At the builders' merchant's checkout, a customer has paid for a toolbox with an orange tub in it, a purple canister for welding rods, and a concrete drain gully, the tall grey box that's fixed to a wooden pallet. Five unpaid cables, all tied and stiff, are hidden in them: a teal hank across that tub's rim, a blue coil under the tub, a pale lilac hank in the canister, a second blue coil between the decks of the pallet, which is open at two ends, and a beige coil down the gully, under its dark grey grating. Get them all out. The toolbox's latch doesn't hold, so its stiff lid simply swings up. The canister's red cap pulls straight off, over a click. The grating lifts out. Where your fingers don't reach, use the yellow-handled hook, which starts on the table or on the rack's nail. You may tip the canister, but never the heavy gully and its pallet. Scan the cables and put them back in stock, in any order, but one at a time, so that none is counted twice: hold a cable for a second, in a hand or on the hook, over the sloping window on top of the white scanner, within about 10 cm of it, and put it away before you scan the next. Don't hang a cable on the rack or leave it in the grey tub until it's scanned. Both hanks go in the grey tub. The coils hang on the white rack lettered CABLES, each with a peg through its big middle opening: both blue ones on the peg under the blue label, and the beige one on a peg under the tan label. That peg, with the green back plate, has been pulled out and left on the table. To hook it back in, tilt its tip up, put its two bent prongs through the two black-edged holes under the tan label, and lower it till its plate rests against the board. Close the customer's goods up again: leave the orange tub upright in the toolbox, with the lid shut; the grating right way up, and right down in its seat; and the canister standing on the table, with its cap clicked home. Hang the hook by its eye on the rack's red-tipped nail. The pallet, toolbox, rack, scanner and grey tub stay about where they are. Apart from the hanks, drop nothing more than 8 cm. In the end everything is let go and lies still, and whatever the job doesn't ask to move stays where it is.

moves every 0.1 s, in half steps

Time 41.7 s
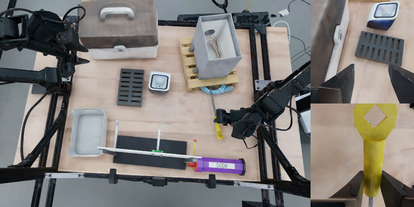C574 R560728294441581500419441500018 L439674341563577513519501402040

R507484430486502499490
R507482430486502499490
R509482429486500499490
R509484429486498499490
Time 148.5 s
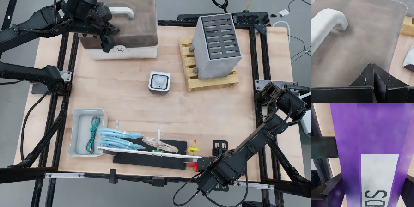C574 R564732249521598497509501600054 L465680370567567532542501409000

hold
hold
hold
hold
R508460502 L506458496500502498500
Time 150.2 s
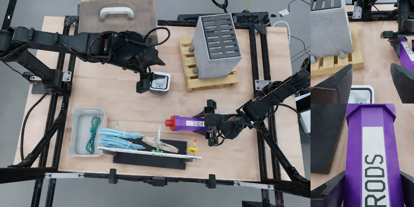C574 R535722292415553505504497600054 L507673322582557497496502400045

R472398585501522570490 L579512404495516488500
R487438565499518554490 L582512408495514486500
R494484548498512538490 L582516406495514486500
R499504520499504518490 L549508444498510490500
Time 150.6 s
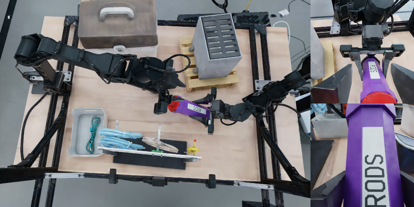C574 R531712304403522514515501599054 L522676304586550487486500401045

R498500508500502506490 L515502483
L500500504
hold
hold
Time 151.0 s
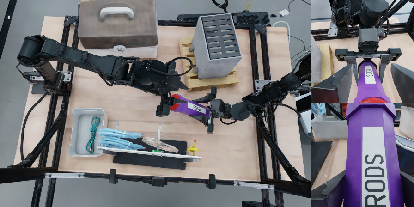C574 R531713304403521515515501599054 L523676304586549487485500401045

hold
hold
hold
hold
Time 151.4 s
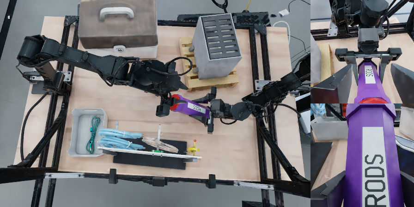C574 R531712304403521515515501599054 L523676304586549487485500401045

hold
hold
hold
hold
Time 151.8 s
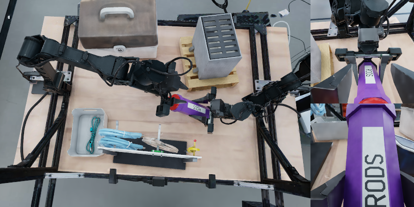C574 R531712304403521515515501599054 L523676304586549487485500401045

hold
hold
hold
hold
hold
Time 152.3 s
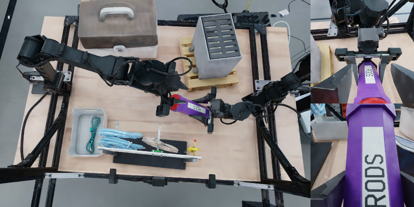C574 R531712304403521515515501599054 L523676304586549487485500401045

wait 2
R516520495495500472490 L466480506
R532538490489500444490 L430464511
R540550490487500429490 L415454516
R541546488489500430490 L413454514
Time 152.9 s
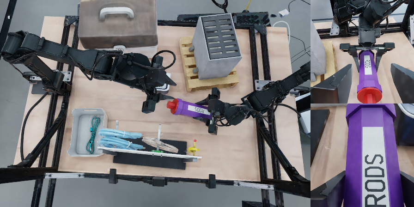C574 R536719303415550513516501599054 L512670305586549486485500401045

R535546488489500438490 L413456516
R534558490491500444490 L415454516500500502500
R518552495494500468490 L448472509
R506544500498500490490 L482490505
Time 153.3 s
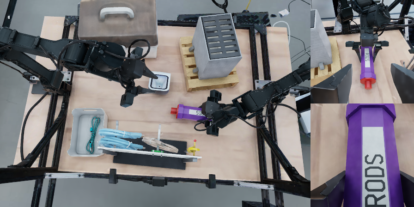C574 R543730301438578510516501599054 L497661308586549486485500401045

R500524502
R500508500
R502504500500500498524
R504504502502500498524
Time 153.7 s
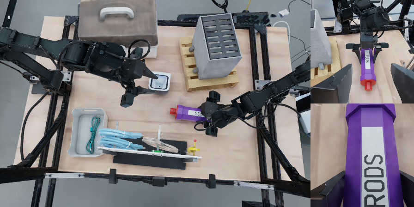C574 R542731301437577509517502599064 L497661308586549486485500401045

R502504502502500498521
R502502500500500498505
hold
hold
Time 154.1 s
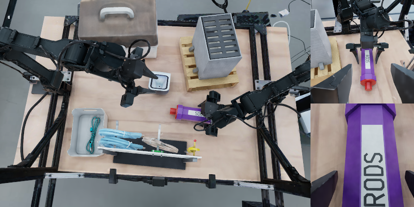C574 R543732301438578509517501599076 L497661308586549486485500401045

hold
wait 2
R492502502495500474500
R484504503491500446500
R480502501487498433500
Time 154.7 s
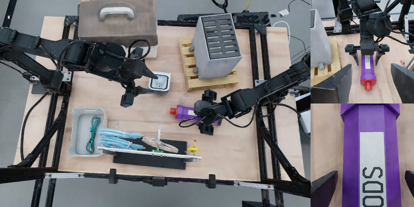C574 R541732301452588507517501598076 L497661308586549486485500401045

R482502501487498435500
R482502503489500434500
R482500501489500432500
R482500501489500432500
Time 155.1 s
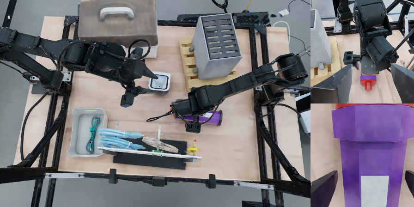C574 R538732302503600499518500598076 L497661308586549486485500401045

R482500503487500433500
R492500500492500460500
R500498502497500486500
hold
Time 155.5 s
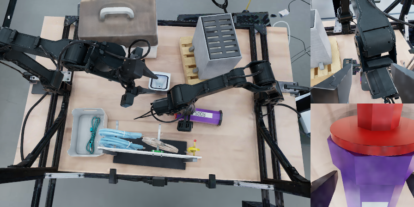C574 R536732302526596494518501598076 L497661308586549486485500401045

hold
hold
hold
R502502500500500500460
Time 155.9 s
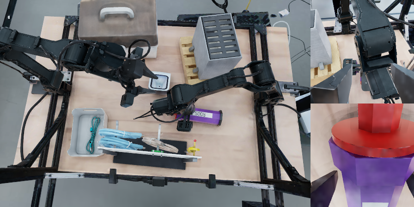C574 R536732302526597494518501598071 L497661308586549486485500401045

R500500500500500500460
R500500500500500500460
R500500500500500500460
R500500498500500502460
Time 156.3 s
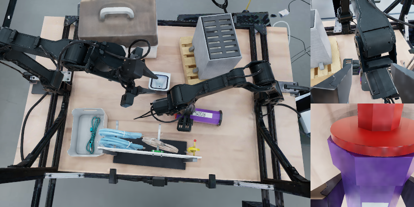C574 R536732302526596494518501598054 L497661308586549486485500401045

R500500500500500500460
hold
hold
hold
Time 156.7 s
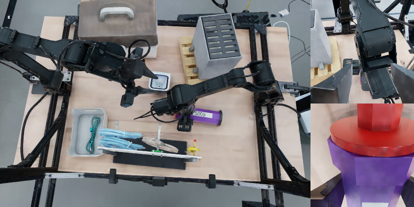C574 R536732302526596494518501598054 L497661308586549486485500401045

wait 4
R500462500503500512490
R500424500503498522490
R496414502508498542490
R496424504509500554490
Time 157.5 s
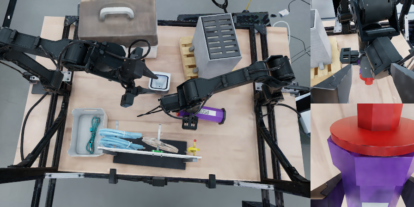C574 R536720302507600498517501599054 L497661308586549486485500401045

R496434502509500558490
R494438502509500560490
R494446504511500560490
R494452504511502560490
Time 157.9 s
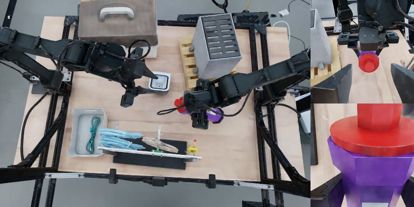C574 R534708303466594504516502599054 L497661308586549486485500401045

R494460504511502560490
R494466502511500560490
R494474504511500560490 L536518492500498500500
R496480504511502560490 L569538487
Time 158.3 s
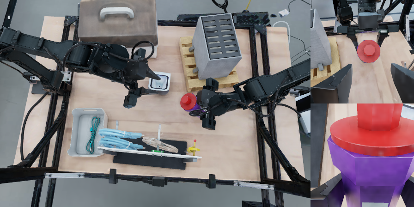C574 R533702304431572510516501599054 L502664307586550487485500401045

R494490504509502560490 L585546482500496500500
R494498504509502560490 L585544480
R496506504511500560490 L585544482
R498510502511500560490 L587544484502498498500
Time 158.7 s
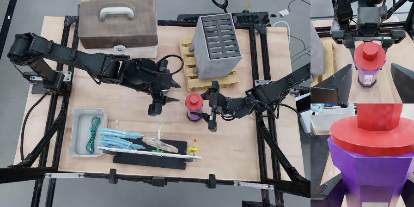C574 R531703304408537514515501599054 L519674304586550489487500401045

R500508502506500536490 L552526489
R500500502503500512490 L518508497
hold
hold
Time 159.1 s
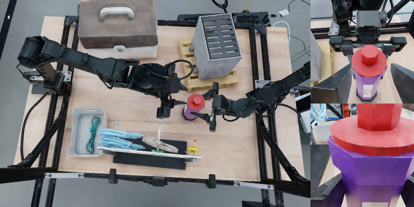C574 R531704305405528514515500599054 L523677303586550489488500401045

R500496498
R500496498
hold
hold
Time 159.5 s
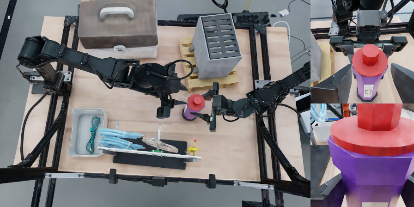C574 R531703304405527514515500599054 L523676303586549489488500401045

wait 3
L528518495500496498500
L558536489500494498500
L560536489
L548528494
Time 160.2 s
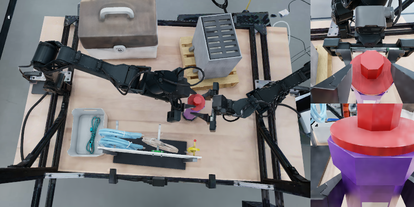C574 R531703304405527514515500599054 L532682301587549492490501400045

L526512499
L508504498
L500500500500498498460
L500500500500500498460
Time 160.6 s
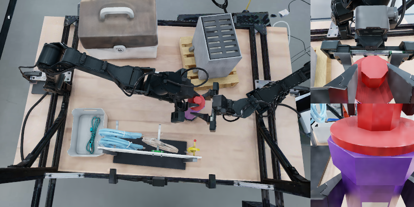C574 R531703304405527514515500599054 L535684301587549492490501400033

L500502498500500500468
L500502500500500500475
L500500500500500500474
L500502502500500500475
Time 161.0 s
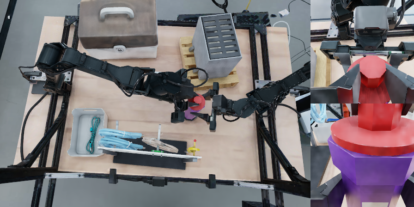C574 R531703304405527514515500599054 L535683301587548492490501400026

hold
hold
hold
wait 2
L500490500
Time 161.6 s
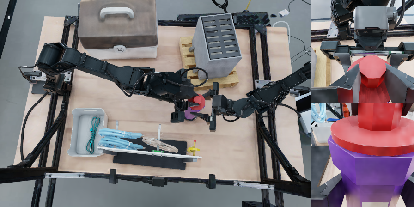C574 R531703304405527514515500599054 L535683301587548492490501400026

L500480498
L500468500
L498458500
L498446500
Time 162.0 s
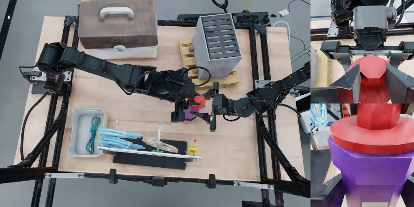C574 R530701304404524514515502599054 L534681301585551492490501400026

R502506502 L498438498
R502510502 L500448500
R502516502 L500460498500500494490
L500490500
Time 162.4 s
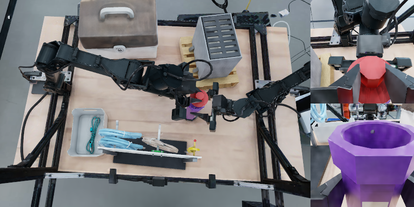C574 R531703304405527514515500599054 L534672301587548492491501400026

hold
hold
L500496498
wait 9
R496494500475498487490 L464488508
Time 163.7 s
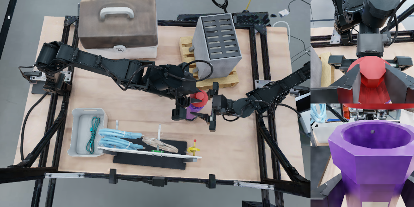C574 R530702305405528514515502599054 L533672301587549492491501400026

R494490500451494472490 L427474516
R499492482438488461490 L409466518
R506496462442486459490 L409466520
R511504441446484457490 L409466520
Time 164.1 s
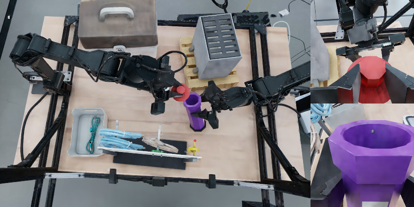C574 R531702300416554492514536592054 L516665305587549492490502400026

R515514433448484452490 L409466520
R512528425452484450490 L409466520
R512540423455484448490 L409466520
R506550428455486446490 L445480515
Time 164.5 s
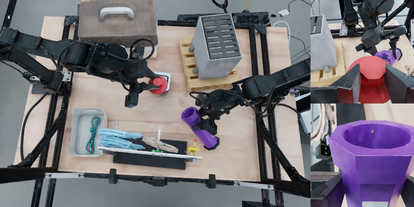C574 R534707286437570467520556580054 L500658308587548492490502400026

R503554432455486444490 L480494505
R495554448455490444490
R492552460455494444490
R493524480455498444490
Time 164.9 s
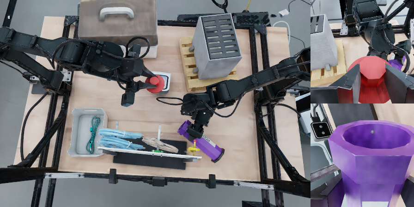C574 R534719275472574438543567561054 L498657309587548492490502400026

R498498494453498444490
R498482500453500444490
R498480500453498444490
R498480500453498446490
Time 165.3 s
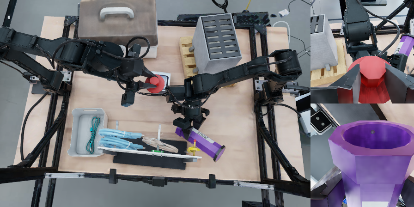C574 R533716274499556417569560540054 L498657309587548492490502400026

R498480500453498446490
R498486500470500467490
R502494500489500489490
hold
